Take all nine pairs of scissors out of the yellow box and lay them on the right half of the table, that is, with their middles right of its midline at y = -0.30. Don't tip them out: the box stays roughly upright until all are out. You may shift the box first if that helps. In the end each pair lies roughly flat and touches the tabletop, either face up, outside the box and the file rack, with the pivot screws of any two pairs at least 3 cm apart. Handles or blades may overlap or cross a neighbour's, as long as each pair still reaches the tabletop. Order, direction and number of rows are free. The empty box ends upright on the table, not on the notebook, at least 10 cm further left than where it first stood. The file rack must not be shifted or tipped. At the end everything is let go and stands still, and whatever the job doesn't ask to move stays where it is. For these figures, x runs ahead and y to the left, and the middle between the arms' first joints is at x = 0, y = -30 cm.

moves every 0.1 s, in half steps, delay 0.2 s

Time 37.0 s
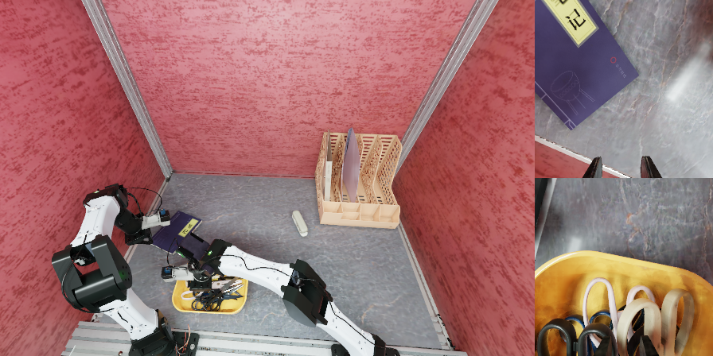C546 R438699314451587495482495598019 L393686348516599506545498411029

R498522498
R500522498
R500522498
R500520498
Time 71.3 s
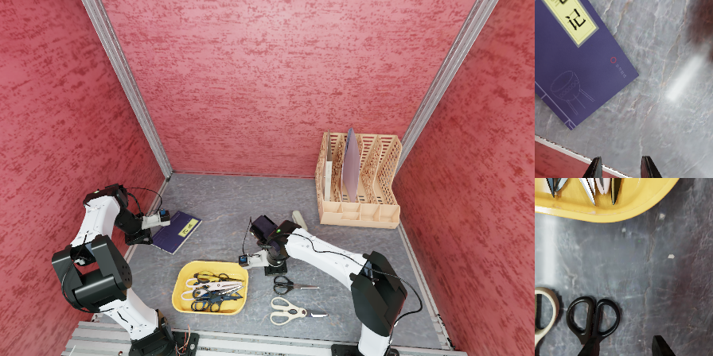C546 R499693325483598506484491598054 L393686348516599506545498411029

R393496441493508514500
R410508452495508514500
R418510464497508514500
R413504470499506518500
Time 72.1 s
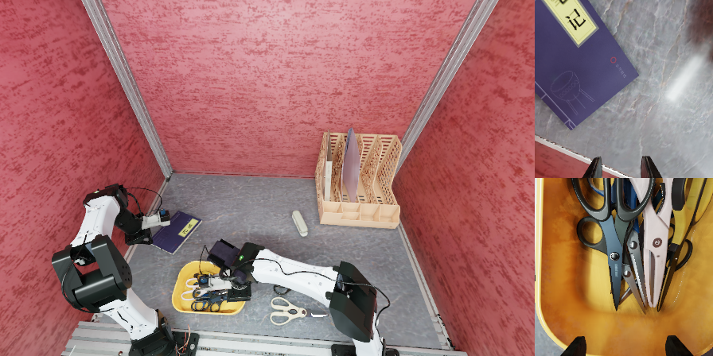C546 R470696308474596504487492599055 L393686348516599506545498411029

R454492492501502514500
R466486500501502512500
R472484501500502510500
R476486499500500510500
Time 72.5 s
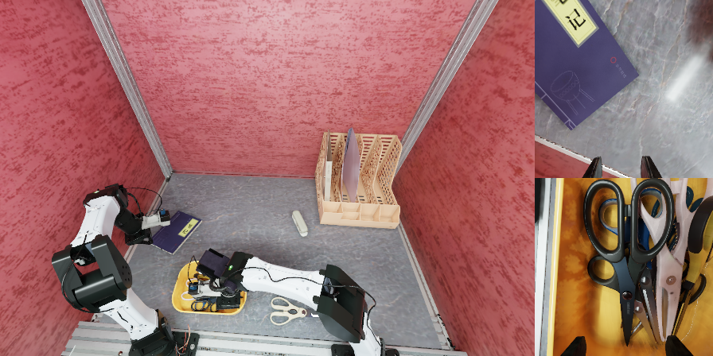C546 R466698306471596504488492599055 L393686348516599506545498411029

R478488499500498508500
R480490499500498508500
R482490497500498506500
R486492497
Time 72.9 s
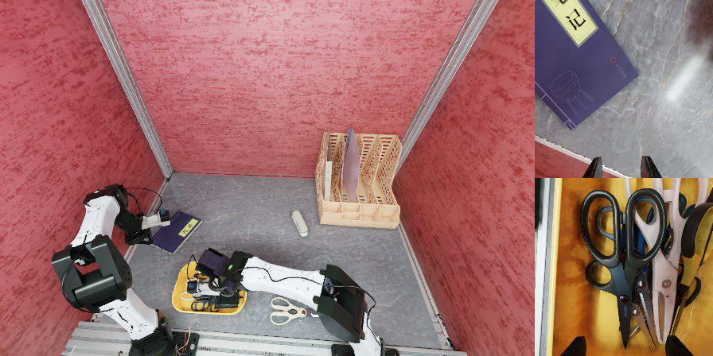C546 R464697307470595505489491599055 L393686348516599506545498411029

R492496496
hold
hold
hold
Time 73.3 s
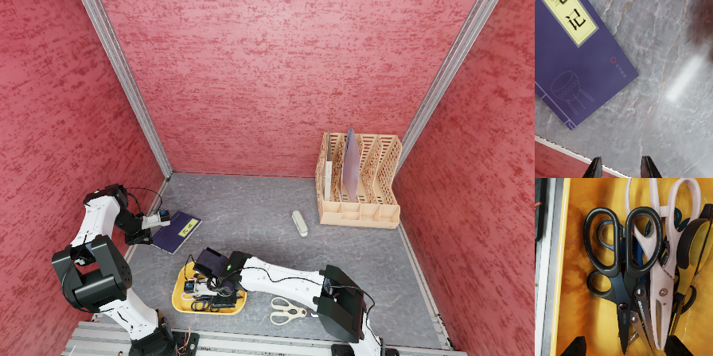C546 R463696306468594505488491599055 L393686348516599506545498411029

R498522502496500502480
R494542504490502502480
R492556500492502500489
R494564496494502498500
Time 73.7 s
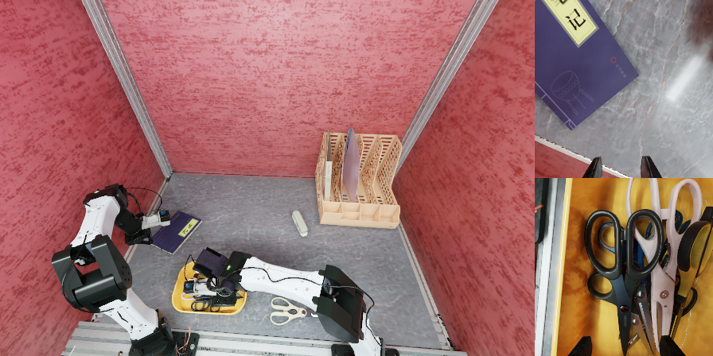C546 R461697306466594504488492599036 L393686348516599506545498411029

R498552502
R498536508
R499524512
R500520510
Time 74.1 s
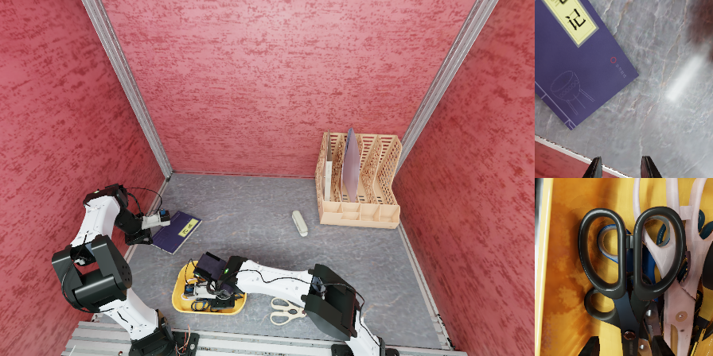C546 R459705306466594501488494599036 L393686348516599506545498411029

R504516506
R508514506
R508510506
R508508506
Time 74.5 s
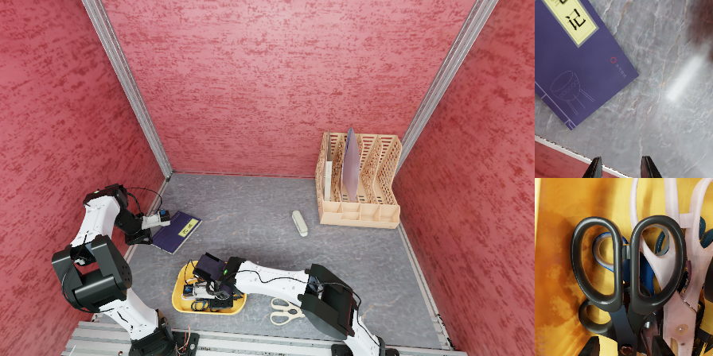C546 R459706306466594501488494599036 L393686348516599506545498411029

R510508504
R510508506
R508508504
R508508502
R506506500
R504504498
R502502500
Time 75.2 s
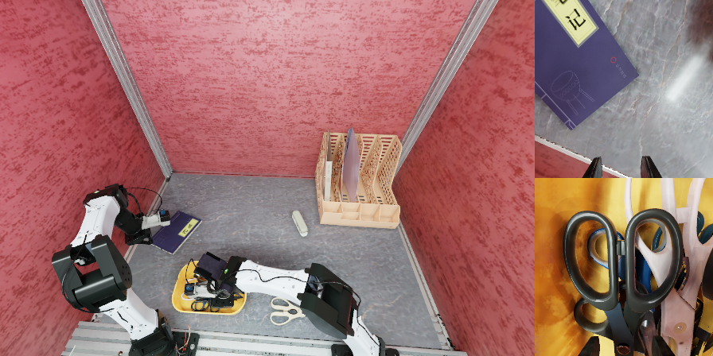C546 R459707307466594501489495599036 L393686348516599506545498411029

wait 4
R500502496
R498504494500498500500
R496508494
R494508496
R494512498
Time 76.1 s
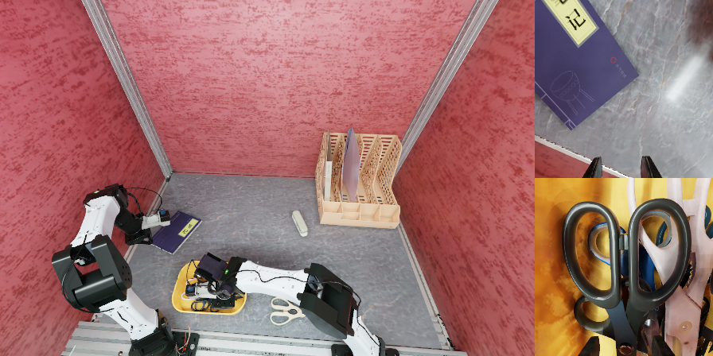C546 R460708306467594501489495599036 L393686348516599506545498411029

R494514498
R494514498
R494514496
R494514496
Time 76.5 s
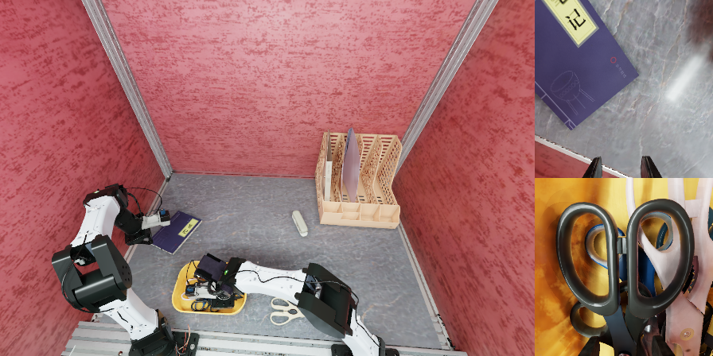C546 R459710307467594501489495599036 L393686348516599506545498411029

R494512498
R496508496
R498506496
R498506496
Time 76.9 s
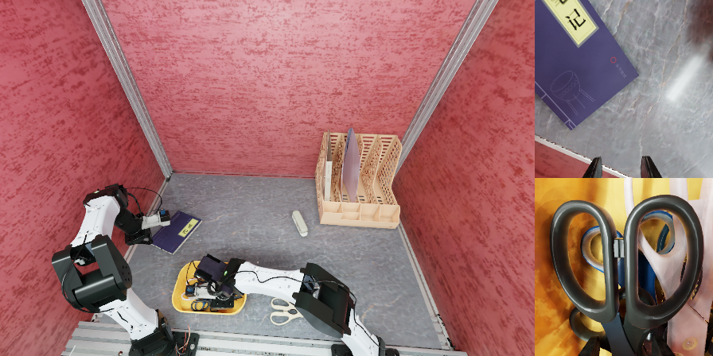C546 R459711307466594501489495599036 L393686348516599506545498411029

R498506496
R498506496
R498506496
R498506496
R498506496
R498506496
R498506496
R498506498
R500504498
R502504500
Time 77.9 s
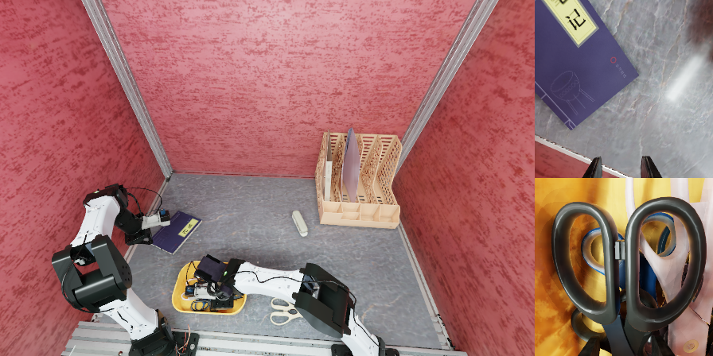C546 R458711307466594501489494599036 L393686348516599506545498411029

R502504500
R502504500500500498464
R500504500500500498464
R508512496498500496479
R510512492498498494479
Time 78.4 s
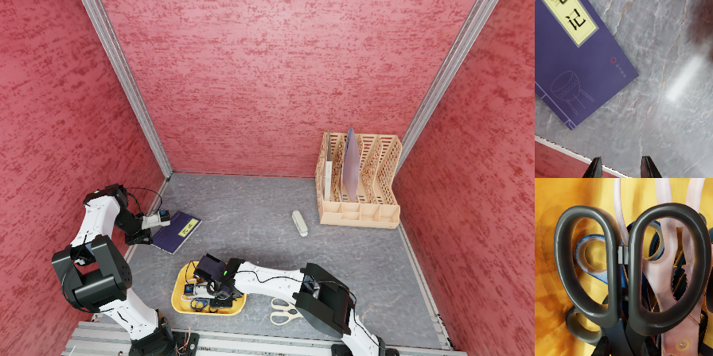C546 R457710308464593503490493599022 L393686348516599506545498411029

R510512492498498494479
R510512492498498494490
R510508492498498494490
R510504492498500494490
R510498494498500494490
R508492494498498494490
R506478494498498494490
R504464496498498494490
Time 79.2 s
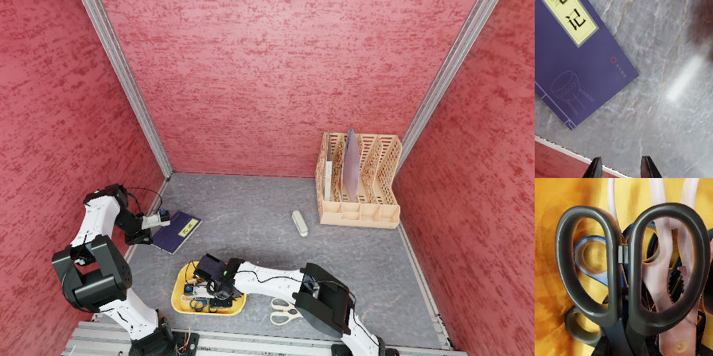C546 R457710307465594502489494599022 L393686348516599506545498411029

R498434502
R490402508
R489378515
R495370516
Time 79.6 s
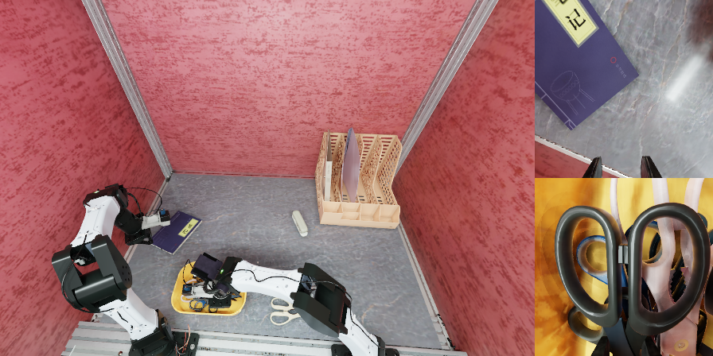C546 R456707308468595501489495599022 L393686348516599506545498411029

R512408509
R524448503496500494490
R530480499496500492490
R522480501
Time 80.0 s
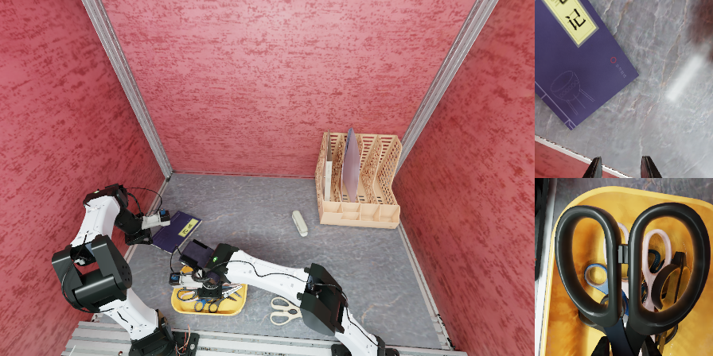C546 R452693309465594502489494599022 L393686348516599506545498411029

R514476503
R512474505
R508472506
R504472506
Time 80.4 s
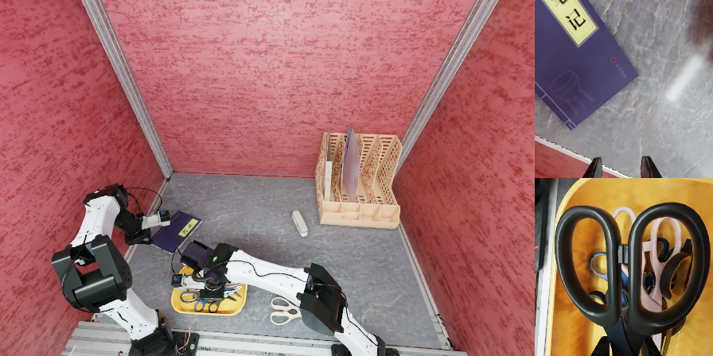C546 R454694308469595500489496599022 L393686348516599506545498411029

R500472504502500506490
R496470502502498506490
R494472500502498508490
R494474500502500506490
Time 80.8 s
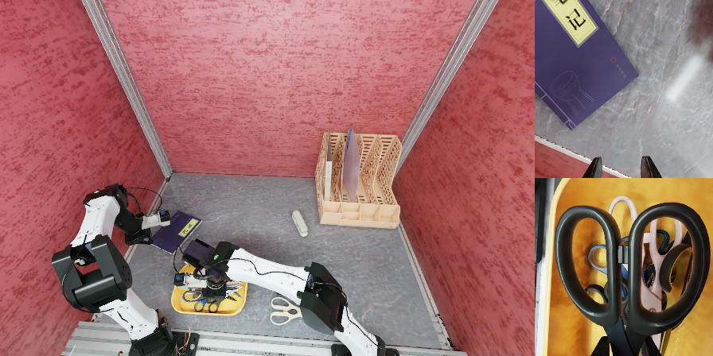C546 R455693309469595500489497599022 L393686348516599506545498411029

R496482500
R498492500
R500502500
R502504500
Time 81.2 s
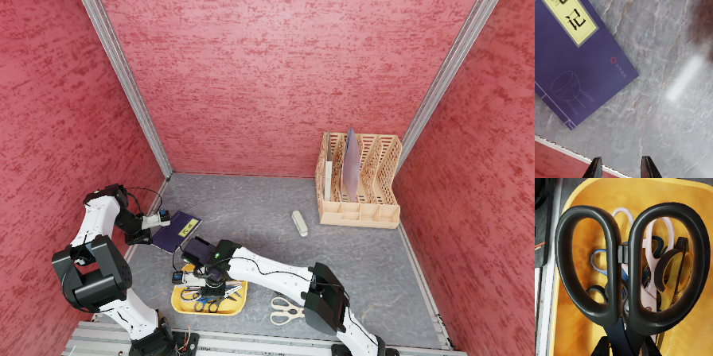C546 R454690309467594501488495599022 L393686348516599506545498411029

R502504500
R502504500
R500504500
R500504500
R500504500
R500504500
R500504502
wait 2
R530494499
R558486497498502496490
R604480497496504494490
R626468500496504494490
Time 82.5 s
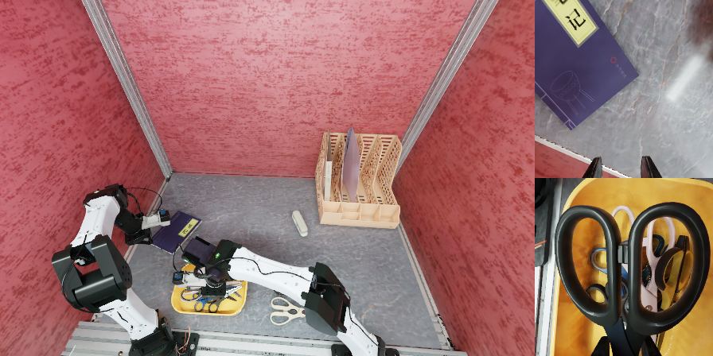C546 R458691308469595500489497599022 L393686348516599506545498411029

R640482498496502494490
R638498494496500494490
R638526488494498492490
R636542490492498492490
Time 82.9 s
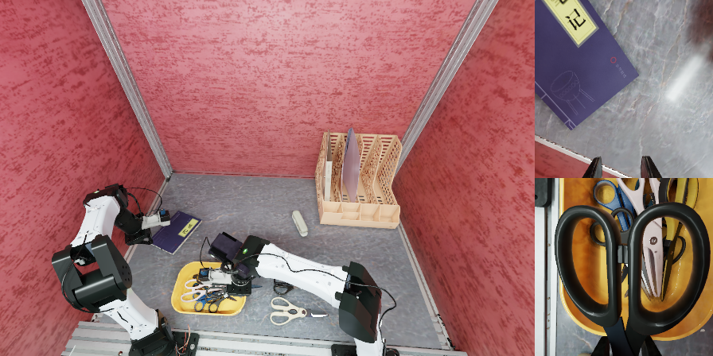C546 R481686309473596500494499600022 L393686348516599506545498411029

R634546492492498492490
R632546492494496494490
R630542490494496494490
R632542488494494494490
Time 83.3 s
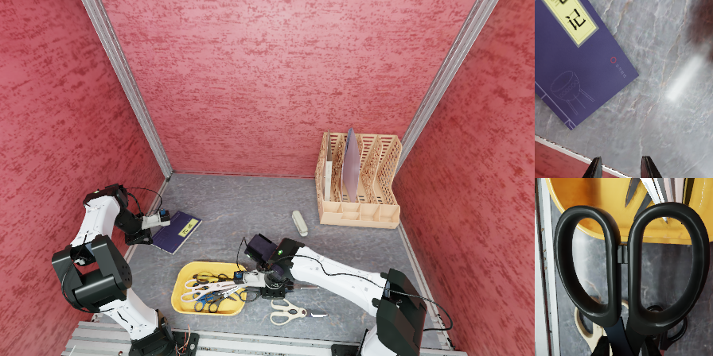C546 R506693308480598496499503600022 L393686348516599506545498411029

R634538488494494492490
R636536486492494492490
R639532484490492490490
R643532480489490488490
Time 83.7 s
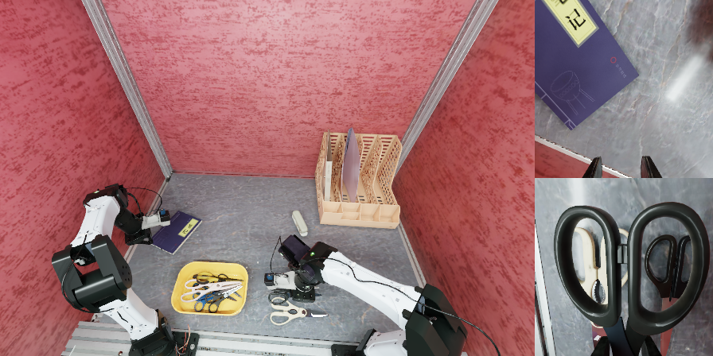C546 R528697308483598496503505600022 L393686348516599506545498411029

R647534471487488489490
R649534467485488487490
R651534467483486485490
R649534467483484485490
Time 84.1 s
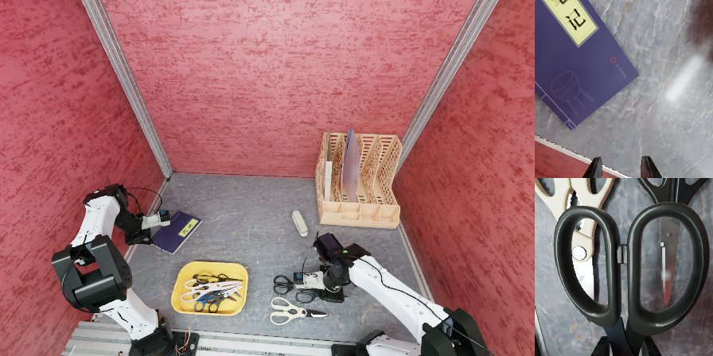C546 R554701309486599495510506599022 L393686348516599506545498411029

R633544464483480487490
R612554463483478489490
R567562467484476493490
R531566475486478497490
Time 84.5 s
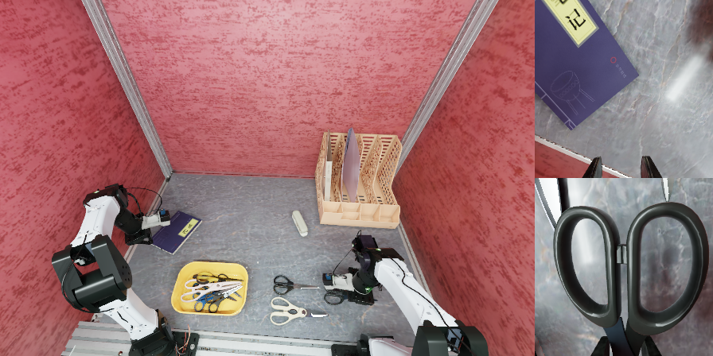C546 R574706307491599493514508599022 L393686348516599506545498411029

R507556482490482498490
R503546484492488498490
R503530486494492498490
R501522482492494498490
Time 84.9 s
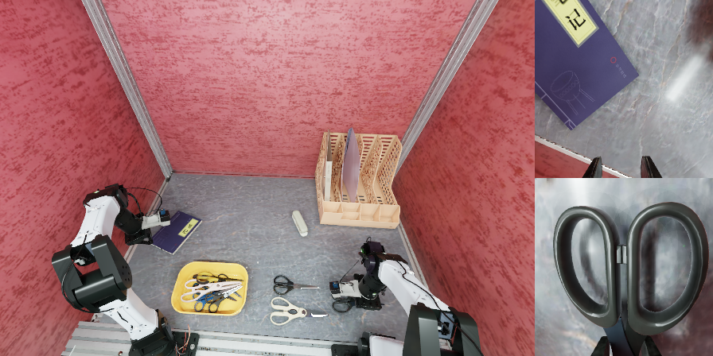C546 R578714307494599491507510599022 L393686348516599506545498411029

R501516478490494500490
R501516478490494500490
R501516478490494498490
R501516476488496499490
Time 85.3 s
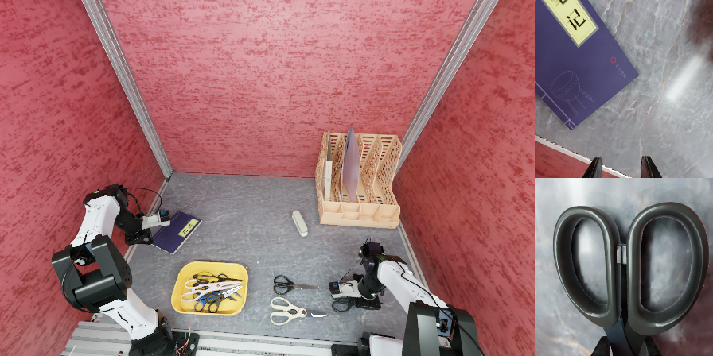C546 R578714307494599491506509599022 L393686348516599506545498411029

R501514476488496499490
R501512478490496500490
R499510478490498500490
R499510478490498500490
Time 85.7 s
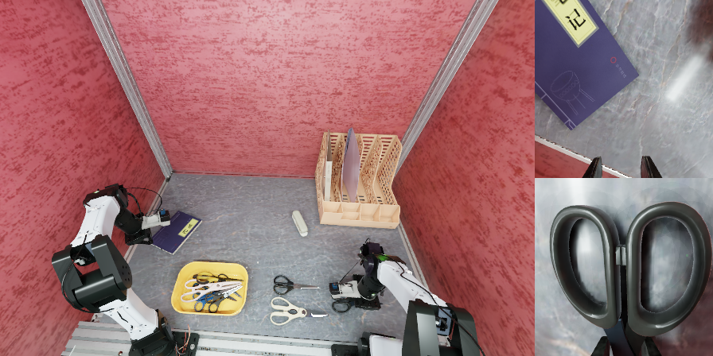C546 R578715307494599491505509599022 L393686348516599506545498411029

R500500490490500500490
R500490500490500500490
R500488500490500500519
R500486498494500498519
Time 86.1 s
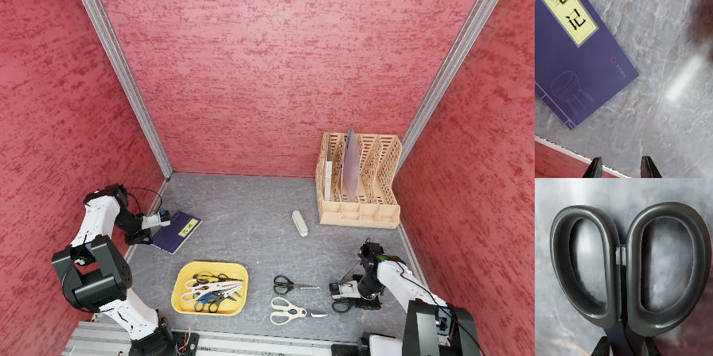C546 R578714307493599489504512599022 L393686348516599506545498411029

R502478504496500498517
R503470512
R495436522
R487408523498500502500
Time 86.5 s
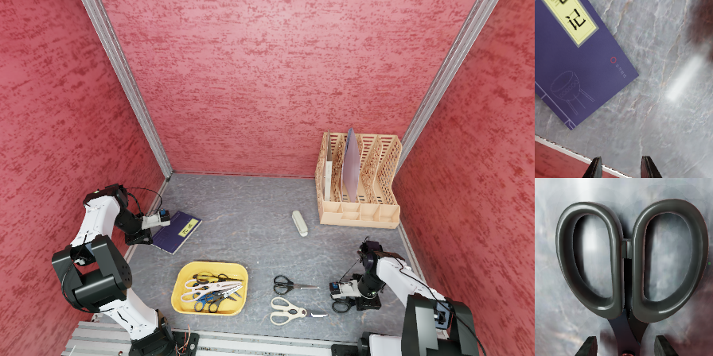C546 R578712308495599488504512599039 L393686348516599506545498411029

R441416513496500506500
R396436497494502510500
R361458480491506516516
R353462485493514518516
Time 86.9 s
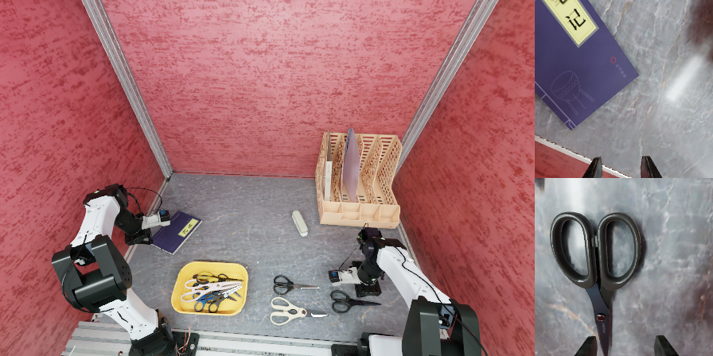C546 R569702313495599490496510599043 L393686348516599506545498411029

R354460494497520518509
R352462501497520518500
R352466503495520518500
R352468507497520520500
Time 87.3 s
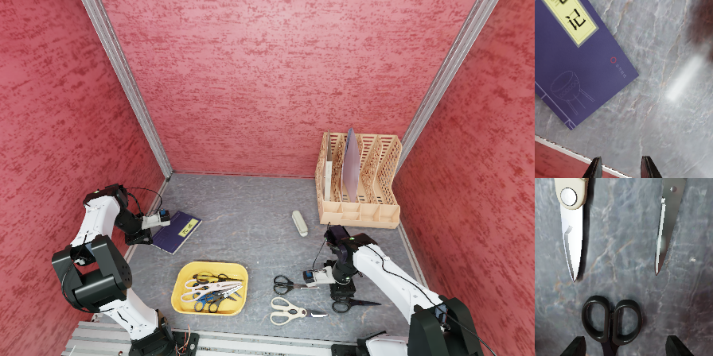C546 R549698312490599490494509599055 L393686348516599506545498411029

R348468511499520520500
R346466511499518520500
R344468513499518520500
R344472513499516522500
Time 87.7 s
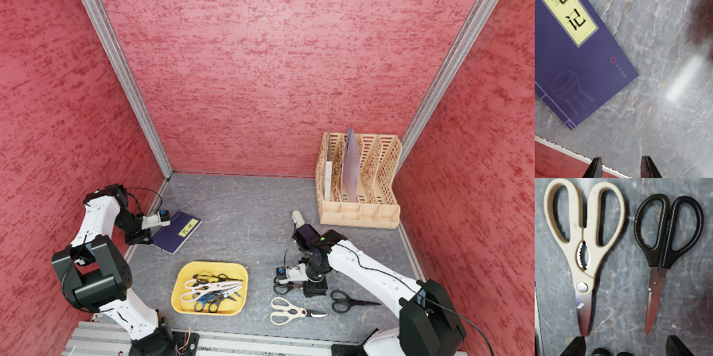C546 R524695313483598490495509599055 L393686348516599506545498411029

R344476511499516522500
R342478511499514522500
R340480511499512522500
R340482511499510522500
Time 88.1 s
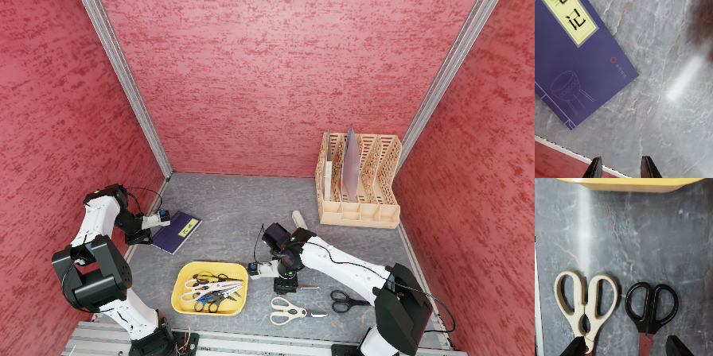C546 R501694315476597492496508600055 L393686348516599506545498411029

R342482509499510522500
R342484509499508522500
R362484506499508520500
R384484505497508516500
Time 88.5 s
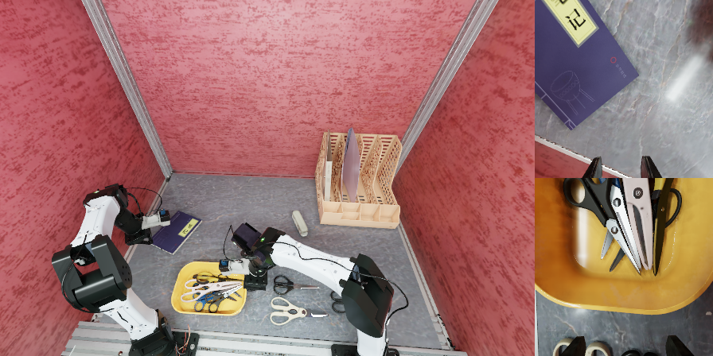C546 R477694316469595494496505600055 L393686348516599506545498411029

R402486502497508514500
R408486502497506514500
R408488498497504512500
R404490496497504512500
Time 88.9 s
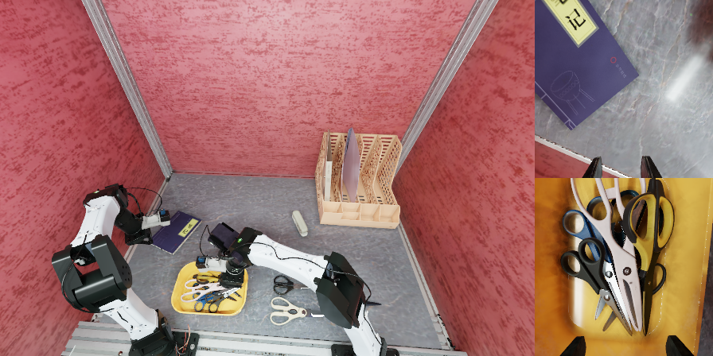C546 R462693318463593496498504600055 L393686348516599506545498411029

R418492496496504510500
R440494495494504506500
R468494493494504504500
R482492495494504502500
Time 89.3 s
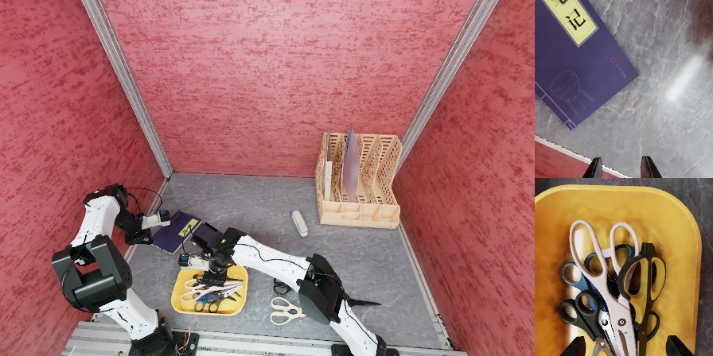C546 R450693319460591496497503600055 L393686348516599506545498411029

R492492492494504502500
R490492494496502504500
R488492495496502504500
R488492495
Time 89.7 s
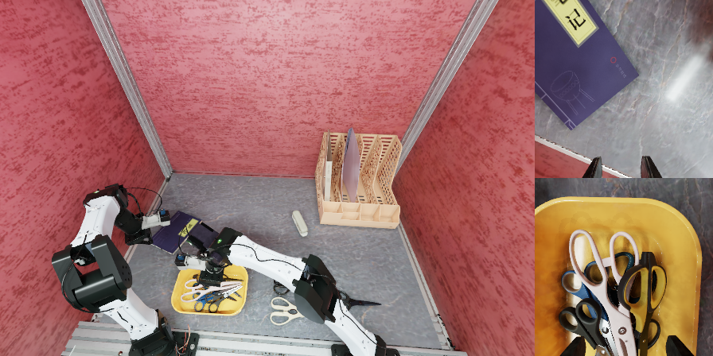C546 R450693319460592496498504600055 L393686348516599506545498411029

R488492495
R490496494
R494500494
R498502498
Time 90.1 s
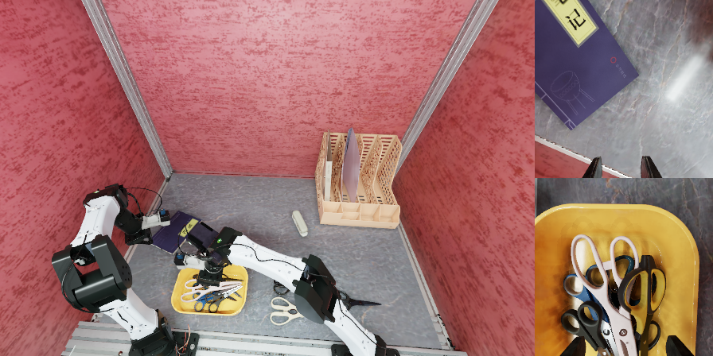C546 R449692318459591496499504600055 L393686348516599506545498411029

hold
hold
hold
R494512504502500498467
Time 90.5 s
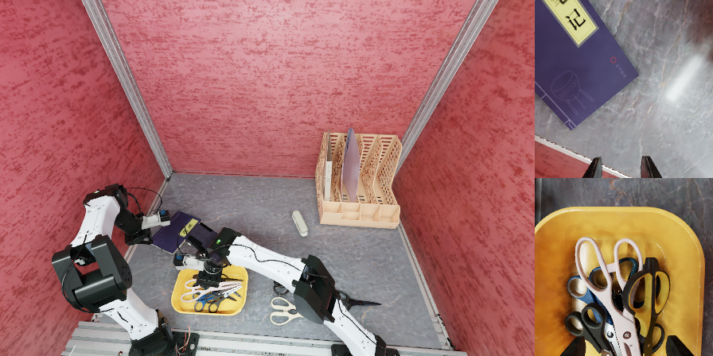C546 R449692318459591495499505600055 L393686348516599506545498411029

R490528504504502498467
R486540505504502496482
R486550505506502494500
R486544505506502494500
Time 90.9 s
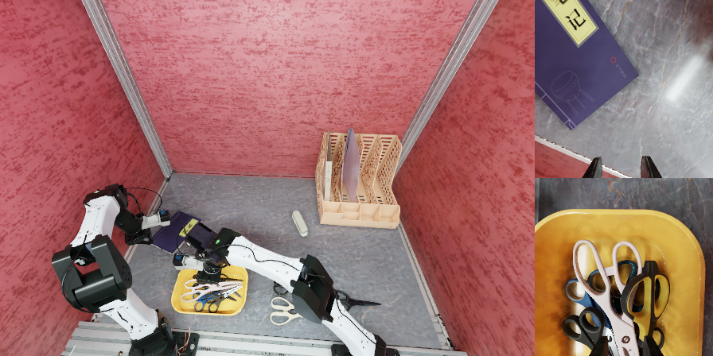C546 R447694318459591494499506600023 L393686348516599506545498411029

R486534505506502498500
R484516507508502500500
R484504507508504502500
R490502508506502502500
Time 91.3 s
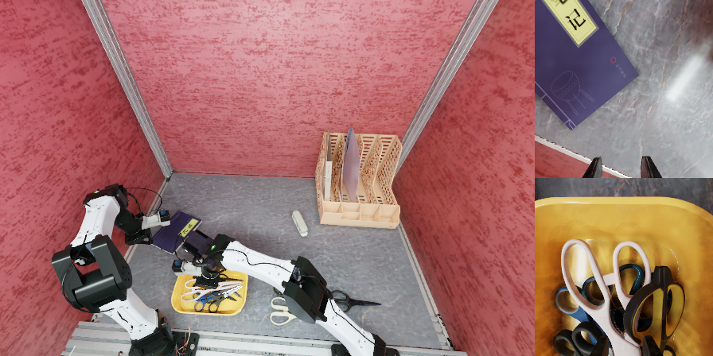C546 R445701316462592494499506600023 L393686348516599506545498411029

R494504508506502502500
R498504510506502500500
R498504510
R500504510
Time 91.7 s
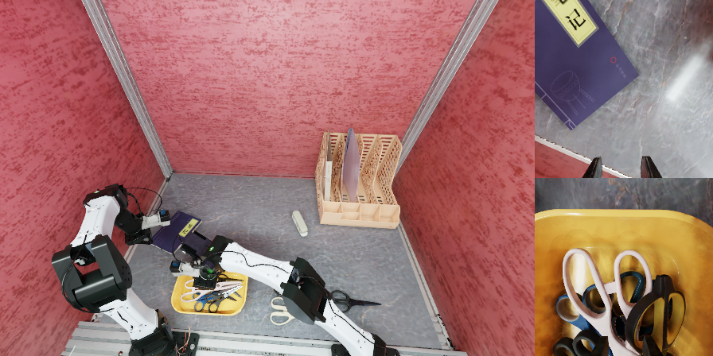C546 R444701316461592495499505600023 L393686348516599506545498411029

R502504510
R500504508
R500502506
hold
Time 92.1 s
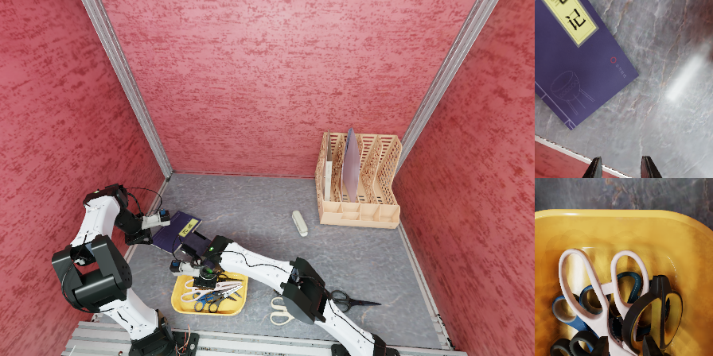C546 R444701317461592497499504600023 L393686348516599506545498411029

hold
hold
hold
hold
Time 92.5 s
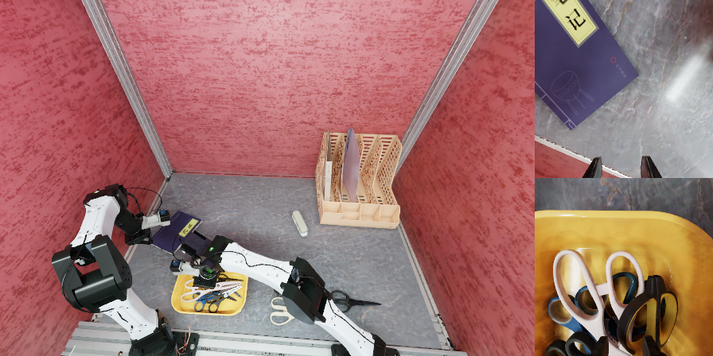C546 R444702318461592498500503600023 L393686348516599506545498411029

R502504498
R500508496
R498512496
R498516496
R496520496
R496522496
R494522496
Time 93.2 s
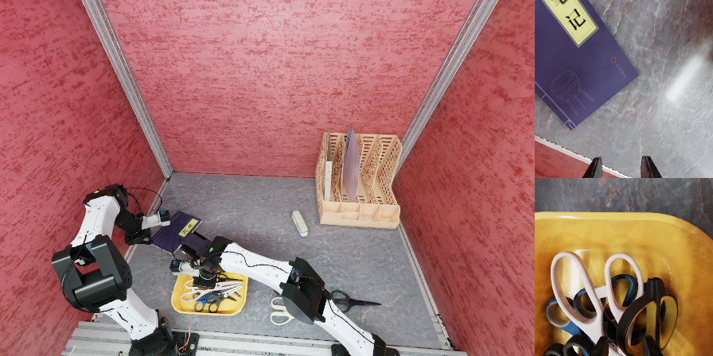C546 R444703318461592498500502600023 L393686348516599506545498411029

R494522496
R496518496
R496514496
R496508496
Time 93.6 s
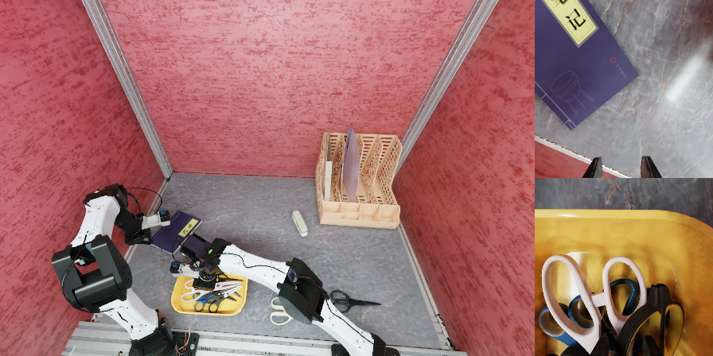C546 R443706317461592497500503600023 L393686348516599506545498411029

R498506498
R500506498
R502506498
hold
